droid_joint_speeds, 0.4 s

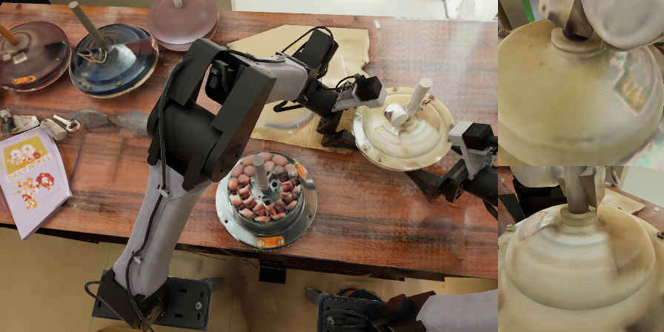R joints -44 110 51 -31 -64 -95, 315 -287 51, 63 65 -42, 74 -67 8, 92. L joints -30 142 97 -17 66 59, 370 -183 33, -28 -88 -38, -95 30 1, 92. Camera 66 4 575, 34 8 -94, 10 -99 -5

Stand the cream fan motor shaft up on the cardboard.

[0.13, -0.08, -0.05, 0.27, -0.02, 0.25, 0.00, 0.07, -0.01, 0.02, -0.02, 0.08, 0.03, 0.00]
